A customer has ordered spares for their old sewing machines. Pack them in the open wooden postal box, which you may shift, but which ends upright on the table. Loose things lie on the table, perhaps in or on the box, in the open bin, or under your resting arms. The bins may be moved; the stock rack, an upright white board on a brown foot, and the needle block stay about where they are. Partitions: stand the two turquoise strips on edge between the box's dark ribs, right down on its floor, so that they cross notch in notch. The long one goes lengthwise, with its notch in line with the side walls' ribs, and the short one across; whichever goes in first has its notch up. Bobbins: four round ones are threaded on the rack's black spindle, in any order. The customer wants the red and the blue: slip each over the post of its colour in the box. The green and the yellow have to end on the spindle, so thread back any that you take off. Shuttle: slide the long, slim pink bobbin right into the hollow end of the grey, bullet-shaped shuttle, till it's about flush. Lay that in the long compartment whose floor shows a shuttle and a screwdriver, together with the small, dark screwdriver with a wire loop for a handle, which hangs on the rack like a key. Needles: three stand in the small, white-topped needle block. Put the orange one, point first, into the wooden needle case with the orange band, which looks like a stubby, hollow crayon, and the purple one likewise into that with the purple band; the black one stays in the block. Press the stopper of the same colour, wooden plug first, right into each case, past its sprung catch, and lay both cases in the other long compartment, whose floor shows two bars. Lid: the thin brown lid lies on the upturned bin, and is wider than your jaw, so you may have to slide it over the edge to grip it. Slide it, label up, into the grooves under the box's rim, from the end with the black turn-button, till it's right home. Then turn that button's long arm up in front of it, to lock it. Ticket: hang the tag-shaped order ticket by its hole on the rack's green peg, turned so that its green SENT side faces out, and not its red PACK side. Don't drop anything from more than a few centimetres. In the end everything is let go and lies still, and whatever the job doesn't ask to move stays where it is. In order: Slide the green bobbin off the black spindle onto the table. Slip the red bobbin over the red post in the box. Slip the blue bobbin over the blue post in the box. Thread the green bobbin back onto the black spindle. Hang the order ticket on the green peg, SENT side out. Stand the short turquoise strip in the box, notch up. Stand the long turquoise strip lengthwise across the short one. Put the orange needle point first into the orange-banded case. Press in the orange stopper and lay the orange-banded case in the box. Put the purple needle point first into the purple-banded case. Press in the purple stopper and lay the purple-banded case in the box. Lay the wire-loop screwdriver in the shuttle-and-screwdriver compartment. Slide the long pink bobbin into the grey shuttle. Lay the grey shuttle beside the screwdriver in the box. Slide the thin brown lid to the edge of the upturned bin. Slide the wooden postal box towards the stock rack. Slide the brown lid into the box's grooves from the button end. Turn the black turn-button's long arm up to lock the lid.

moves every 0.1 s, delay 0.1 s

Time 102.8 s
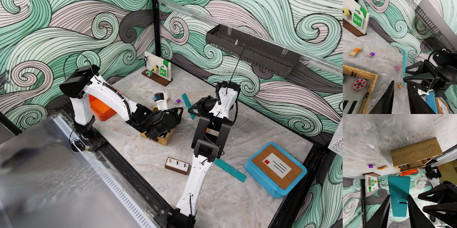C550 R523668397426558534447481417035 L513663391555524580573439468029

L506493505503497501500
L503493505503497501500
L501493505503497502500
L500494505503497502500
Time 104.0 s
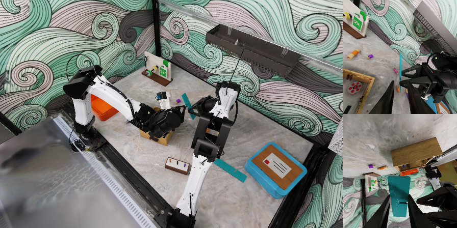C550 R523668397426558534447481417035 L514661392552522582574440469029

hold
L504503505499499500500
L508504510498499500500
L509504510
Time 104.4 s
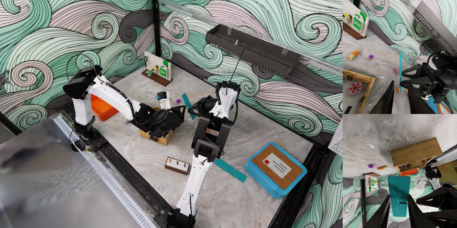C550 R523668397426558534447481417035 L514661393552522583574441469029

L510503509
L511501506498502499500
L513501504497502498500
L513500502497502497500
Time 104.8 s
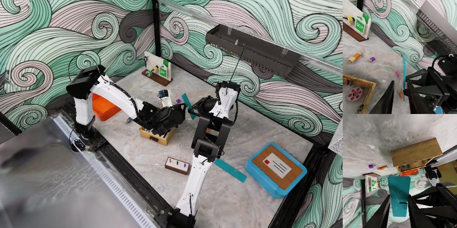C550 R523668397426558534447481417035 L515663398548522585577443471029

L513500502497503497500
L512500502497503497500
L512500503497503498500
L513501503497503498500
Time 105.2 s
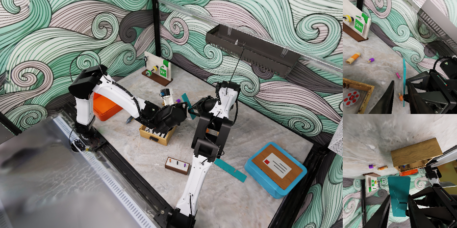C550 R523668397426558534447481417035 L517663400547522585577443472029

L512500500497504497500
L510499497497504497500
R501500500500500500504 L509498496498504497500
R500500500500500500490 L507499495498504497500
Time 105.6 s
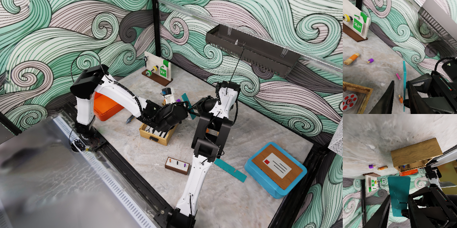C550 R523668397426558534447481417035 L518664402548523585577443472029

R500500500500500500493 L507499495498503497500
R500500499500500500493 L506500496497503497500
R500500499500500500493 L505501496498503498500
L504501497498502498500
